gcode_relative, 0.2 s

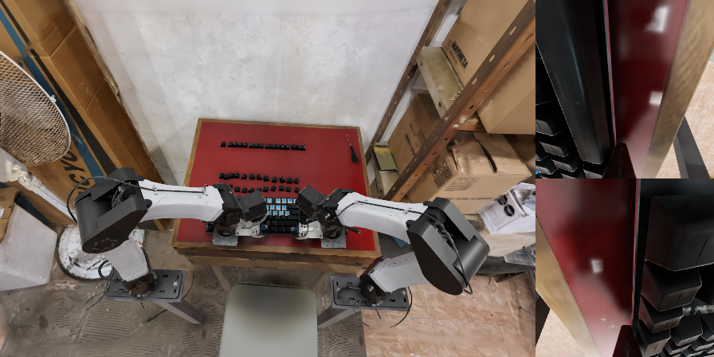R 157 -222 21, 13 -25 -96, 99 0 14, 0. L 151 103 18, 13 13 -98, -99 -1 -14, 0. Camera -164 -16 843, 53 0 -85, 3 -100 2

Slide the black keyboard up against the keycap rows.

T1 G91 G1 X3.9 Y-2.0 Z0.8 A-0.2 B-0.1 C0.2 S0.0
T2 G91 G1 X4.8 Y2.1 Z0.8 A0.1 B-0.3 C-0.1 S0.0
